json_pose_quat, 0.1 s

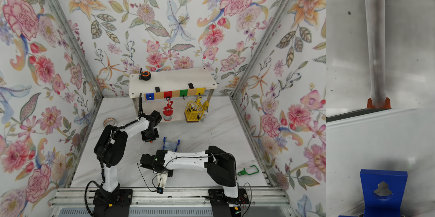R 123 27 39, 16 -10 -98, 21 97 -7, 28. L 313 118 37, 3 -2 -100, 23 -97 3, 16. Camera -110 31 878, 64 1 -77, 0 -100 -1
{"right": {"position": [0.123, 0.027, 0.039], "rotation": [0.083, 0.104, 0.990, -0.043], "gripper": 0.028}, "left": {"position": [0.313, 0.118, 0.037], "rotation": [0.013, 0.993, 0.118, 0.014], "gripper": 0.016}}

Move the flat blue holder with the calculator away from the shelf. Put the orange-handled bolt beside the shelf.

{"right": {"position": [0.123, 0.027, 0.026], "rotation": [0.096, 0.109, 0.989, -0.032], "gripper": 0.000}, "left": {"position": [0.306, 0.122, 0.021], "rotation": [0.004, 0.993, 0.118, 0.007], "gripper": 0.000}}
